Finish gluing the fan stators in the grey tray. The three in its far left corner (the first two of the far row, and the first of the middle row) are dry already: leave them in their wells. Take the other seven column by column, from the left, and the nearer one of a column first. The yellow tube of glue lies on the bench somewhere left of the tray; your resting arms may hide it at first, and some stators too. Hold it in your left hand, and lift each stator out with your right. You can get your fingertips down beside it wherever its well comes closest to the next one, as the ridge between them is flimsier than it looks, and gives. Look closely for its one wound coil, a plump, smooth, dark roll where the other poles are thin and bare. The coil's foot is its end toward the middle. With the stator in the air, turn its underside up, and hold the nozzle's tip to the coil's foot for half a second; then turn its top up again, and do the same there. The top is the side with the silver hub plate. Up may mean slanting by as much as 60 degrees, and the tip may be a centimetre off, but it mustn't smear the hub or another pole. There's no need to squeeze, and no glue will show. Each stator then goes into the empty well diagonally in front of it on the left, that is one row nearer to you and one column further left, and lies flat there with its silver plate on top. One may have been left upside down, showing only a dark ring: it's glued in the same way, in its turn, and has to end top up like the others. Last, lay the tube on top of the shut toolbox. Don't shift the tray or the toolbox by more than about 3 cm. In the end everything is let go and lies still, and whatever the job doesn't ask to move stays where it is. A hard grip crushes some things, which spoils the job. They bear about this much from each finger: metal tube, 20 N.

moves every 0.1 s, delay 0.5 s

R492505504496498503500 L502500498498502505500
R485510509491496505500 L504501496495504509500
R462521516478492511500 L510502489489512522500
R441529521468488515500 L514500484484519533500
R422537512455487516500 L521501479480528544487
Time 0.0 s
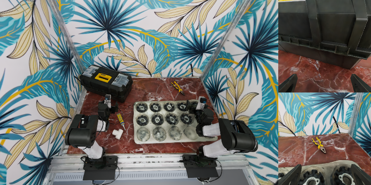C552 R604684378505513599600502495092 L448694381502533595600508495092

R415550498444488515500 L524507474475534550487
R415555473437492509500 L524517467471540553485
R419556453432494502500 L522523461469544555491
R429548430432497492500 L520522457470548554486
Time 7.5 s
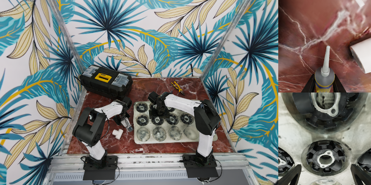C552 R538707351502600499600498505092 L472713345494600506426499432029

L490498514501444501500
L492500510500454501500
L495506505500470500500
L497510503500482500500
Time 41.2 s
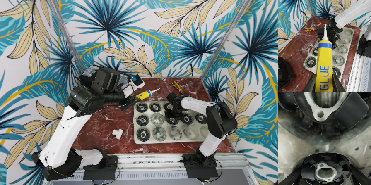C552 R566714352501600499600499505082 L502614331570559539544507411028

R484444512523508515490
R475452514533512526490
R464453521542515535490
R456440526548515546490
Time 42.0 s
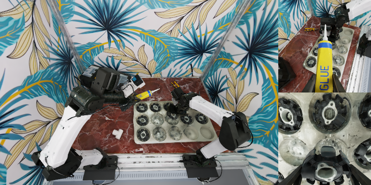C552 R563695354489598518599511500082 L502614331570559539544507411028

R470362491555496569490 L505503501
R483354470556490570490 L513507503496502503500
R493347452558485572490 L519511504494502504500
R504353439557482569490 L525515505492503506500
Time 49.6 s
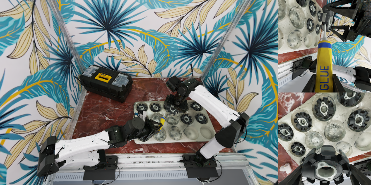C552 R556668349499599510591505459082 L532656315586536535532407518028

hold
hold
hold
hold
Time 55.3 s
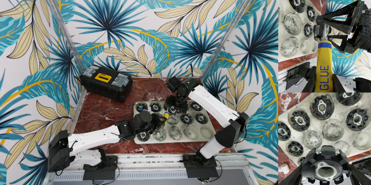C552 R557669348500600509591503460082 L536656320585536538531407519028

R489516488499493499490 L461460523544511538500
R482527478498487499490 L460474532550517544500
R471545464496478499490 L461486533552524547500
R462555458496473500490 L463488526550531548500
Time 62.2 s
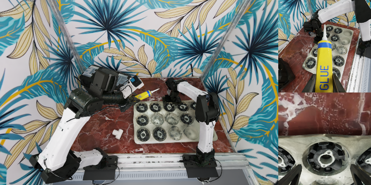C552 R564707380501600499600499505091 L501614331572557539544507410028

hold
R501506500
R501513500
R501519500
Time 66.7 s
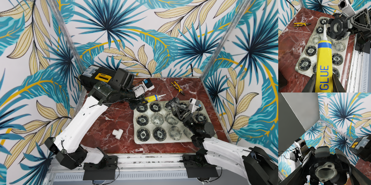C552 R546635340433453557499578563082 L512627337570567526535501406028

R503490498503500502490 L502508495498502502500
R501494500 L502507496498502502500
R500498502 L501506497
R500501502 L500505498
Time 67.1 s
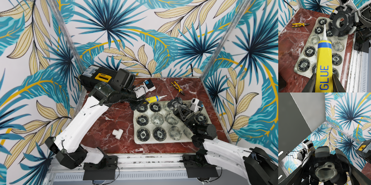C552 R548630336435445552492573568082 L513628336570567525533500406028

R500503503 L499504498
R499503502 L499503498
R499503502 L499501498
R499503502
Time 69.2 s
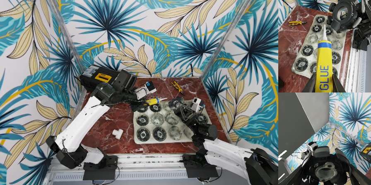C552 R548627336436442550491571570082 L514630334570568521530499405028

L501502502
L501502502
L501502502
hold
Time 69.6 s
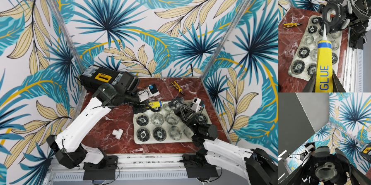C552 R548627336436442550491571570082 L516630330571568518525499403028

hold
L501499502
hold
hold
hold
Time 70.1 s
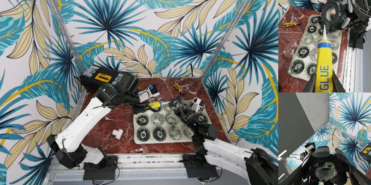C552 R548627336436442550491571570082 L516631330570569517525499403028

hold
L490500502
L480500504
R499504505495501497490 L467501502496497498500
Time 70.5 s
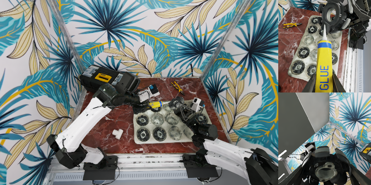C552 R548627335436442550491571570082 L517630331571568518525499403028

R497508510490502494490 L456501498493495496500
R493522522476505484490 L469502482483489490500
R488538535463507474490 L488502470476484484500
R487560545449510462490 L509504461467478479500
R487583550438512454490 L520502463463471475500
R491604546431512445490 L524499468460466473500
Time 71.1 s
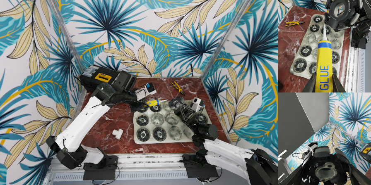C552 R549626335435443551491572569082 L509632335570568520530496405028

R499614537427512440490 L524496474459462472500
R511612521427511435490 L523494481459458472500
R523606506428509433490 L523494485459456472500
R534597490429506432490 L524495488458454471500
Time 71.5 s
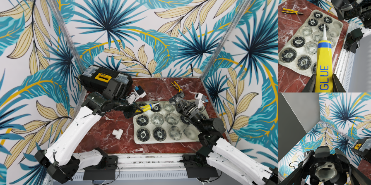C552 R546624342430469565509586550082 L508637324576563515544467416028

R543586476431503432490 L525496492458453470500
R546570467439500439490 L531502499462458472500
R548556461447498447490 L535506506467462473500
R545539459461498461490 L539508516478472477500
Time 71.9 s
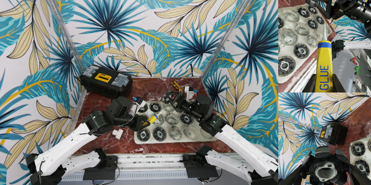C552 R542645355439542568554584496082 L516643309584553515553430452028

R538523462473498473490 L541508520486481480500
R530511470484499483490 L538497524494487483500
R521507479489500488490 L535487525498491485500
R516508485492500490490 L525479523500492488500
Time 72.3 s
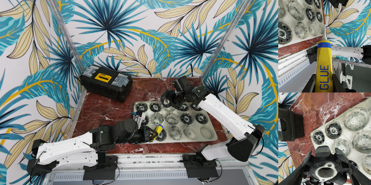C552 R546661358473589536584540464082 L524649300587545521548412493028

R514508487493501492490 L516476521501493490500
R513509489493501492490 L509473514501495492500
R511508490494500493490 L506473511502496492500
R509507492495500495490 L503477509502496493500
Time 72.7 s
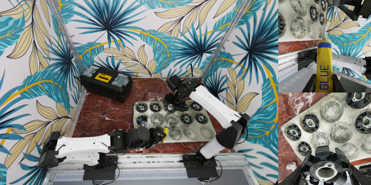C552 R553667351493599515591512460082 L538659304587541528538409515028

R506504494497500497490 L502482509501496495500
R503503496 L501484508501496496500
R502502497 L501484508501496496500
R501502498 L501486508501496496500
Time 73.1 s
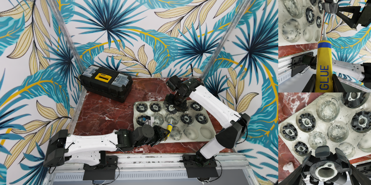C552 R555667349497599512591507460082 L541658307587537531534407516028

R501502499 L500490507501497497500
L499495505
L499497502
L500498500
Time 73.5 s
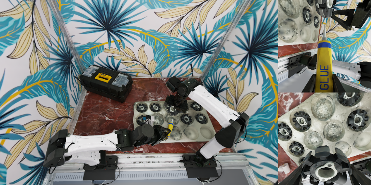C552 R556668348500600510592504460082 L542656307588535531532407516028

L500498500
hold
hold
hold
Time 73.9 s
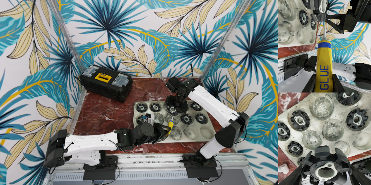C552 R557669348501600509592503460082 L542654309588533534529406516028

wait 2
L503499502500500501500
L507499505500499501500
L515501513500497502500
L521507519499496504500
L519509519499496505500
L515507515499497504500
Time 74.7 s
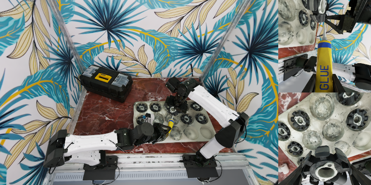C552 R557669348501600509592503460082 L542654309588533534529406516028

L507504507
L503506503
L500508501
L500510501
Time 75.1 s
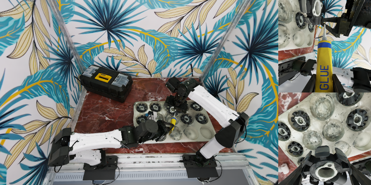C552 R557669348500600509592503460082 L548653314586534537530406517028

L500510501
L500510501
L500509501
L499507500
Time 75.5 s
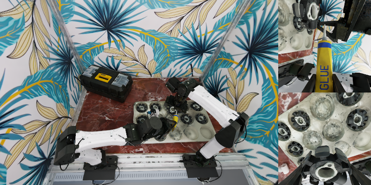C552 R557669348500600509592503460082 L550652316586533538529406518028

L499505500
L499503500
L499502500
hold
hold
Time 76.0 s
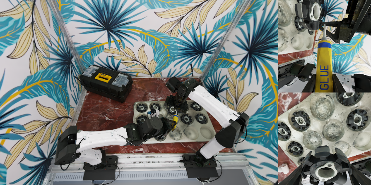C552 R557669348500600509592504460082 L550653316585535538530406518028

hold
hold
L501502500
L502505501
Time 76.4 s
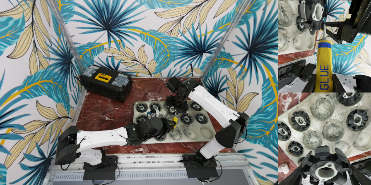C552 R557669348500600509592504460082 L550654316585536538531407518028

L503507501500500501500
L503508502
L502505501
L501502501
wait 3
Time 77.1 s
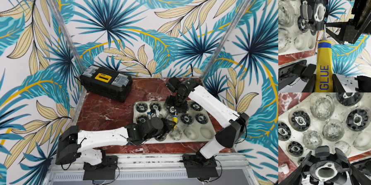C552 R557669348500600509592504460082 L550655316584537538533407519028

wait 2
L501502499
L500503499
L500503499
L500502499
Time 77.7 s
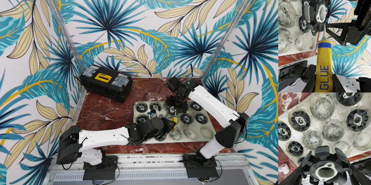C552 R557669348500600509592504460082 L550656317584538538533407519028

hold
hold
hold
L499496499
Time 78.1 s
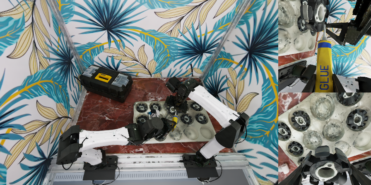C552 R557669348500600509592504460082 L550656317585537539532407519028

L497492498500500499500
L487491489501502497500
L478490480501504496500
L462488469501506495500
L455484461501507494500
L447472470505505501500
L442464484509502510500
L443456507523502522500
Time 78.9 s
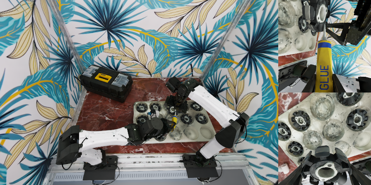C552 R557669348500600509592504460082 L549657316585537538532407519028

L444452520534506531500
R498502500 L451461529544513539500
R497504500499499500490 L455475531548520544500
R487519503498492499490 L462486526549528548500
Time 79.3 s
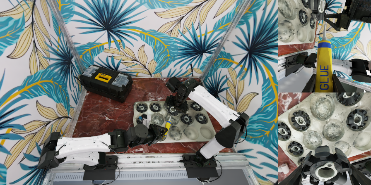C552 R557669348500600509592504460082 L533649306589531534529405513028

R478533505496485499490 L466488520547534548500
R463556508494474498490 L467485515546538545500
R451572512492466498490 L466478511545541541500
R451574513494467499490 L469478506540540535500
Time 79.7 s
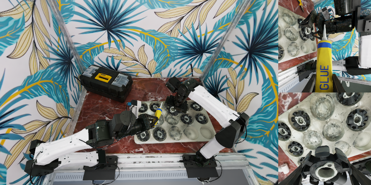C552 R557669348500600509592503460082 L519627316581537546551417478028

R456568513496471501490 L474481502536539531500
R472552510499481502490 L483490494525532523500
R482541508500488502490 L490496488516525516500
R490528505501493502490 L496500484508518509500
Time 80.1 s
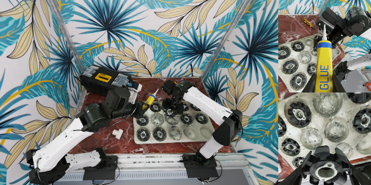C552 R550682348502600503598498478082 L508620329572551547568464436028

R493519503500496501490 L497499485503511505500
R494512502 L498498487501507502500
R495509500 L498496489500505500500
R497509499 L499496490499504499500
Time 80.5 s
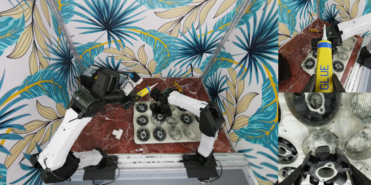C552 R540700351502600499600498501082 L502614335570556544552503414028

R497508498 L499495490499503499500
R498508498 L499495492
R498507498 L499496494
R498503498 L500499496
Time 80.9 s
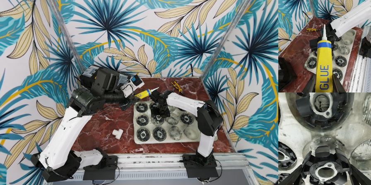C552 R539703352501600500600499503082 L501615333570558541545509411028

R498500499 L500500498
hold
hold
hold
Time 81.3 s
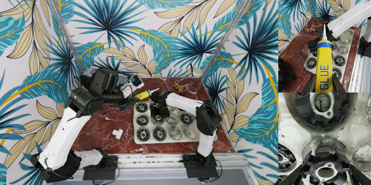C552 R539705352502600499600498504082 L501614331572558539543508410028

hold
R499504502
R497508503
R497518502
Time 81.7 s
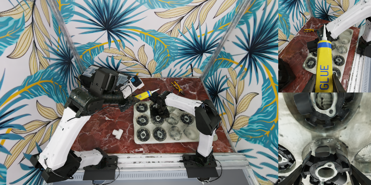C552 R538705351502600498600499504082 L501614331572558539542508410028

R498526501
R500526500
R501523499
R500513500
R499507501
R500504500501500500514
R501504499500500500511
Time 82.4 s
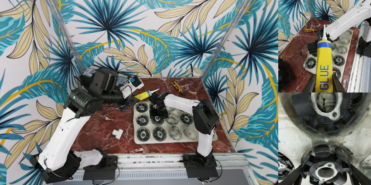C552 R538710352501600499600499504082 L501614331572558539542508410028

R502504498500500499509
R502504498
R502494498
R501483499
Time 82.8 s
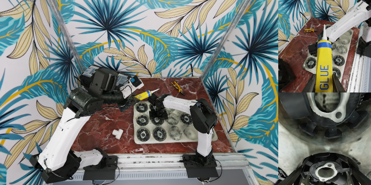C552 R537713352501600499600499504082 L501614331572558539542508410028

R502464500
R502446500
R517449500
R533461497
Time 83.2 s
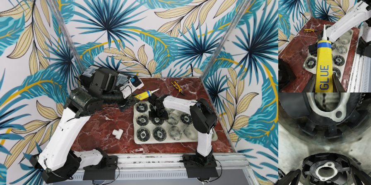C552 R537714352501600499600499505091 L501614331572558539542508410028

R565479494
R588491495497501497500
R601495496498500498500
R600492498
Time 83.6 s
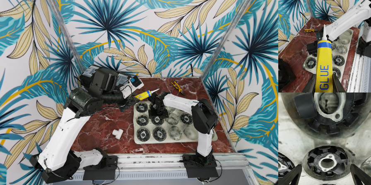C552 R536707353501600499600499505091 L501614331572558539542508410028

R591494499501494500500
R584496500501492501500
R560507501501491500500
R540516501501491500500
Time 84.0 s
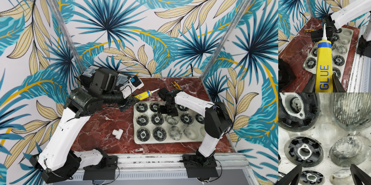C552 R560701353502600498600498500091 L501614331572558539543508410028

R517518501502491500500
R507518504502494500500
R503512505502497501500
R503507504
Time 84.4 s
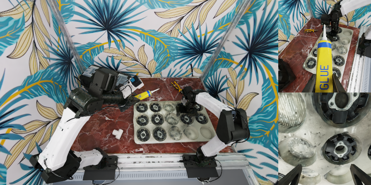C552 R590700353502600498600498497091 L501614331572557539543508410028

R503503501
R503502499
R503502498
R502502497
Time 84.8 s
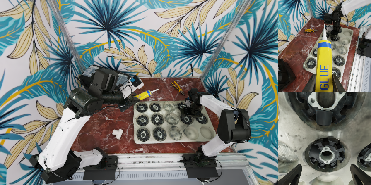C552 R593706353501600499600499504091 L501614331572557539543508410028

R502501497
R501501497
R500501498
hold
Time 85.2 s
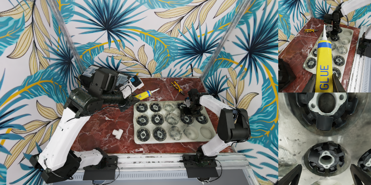C552 R593706354501600501600499505091 L501614331572557539543508410028

hold
hold
R499507499
R500514499
